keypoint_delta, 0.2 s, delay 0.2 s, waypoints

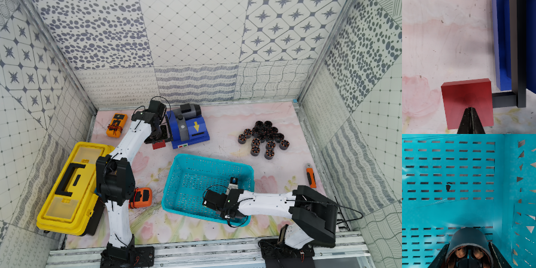R 109 967 279, 8 94 32, 98 -2 -20, 43. L -209 881 562, -6 96 29, 98 1 18, 2. Camera 995, -1 83 56, 100 1 0

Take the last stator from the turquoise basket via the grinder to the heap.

R500455502511501495489502500 L500499499495501500504501502
